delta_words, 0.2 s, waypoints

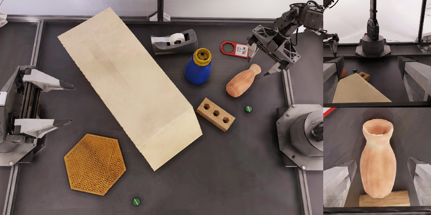R 311 696 359, -17 97 -19, 69 -2 -72, 60. L -180 456 151, 100 -5 -2, -2 1 -100, 61. Camera 773, 1 95 30, 100 -1 0

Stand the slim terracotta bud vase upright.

R right 21 down 2 away 24 tipnear 8 cw 2 tipleft 9 open 1 L right 0
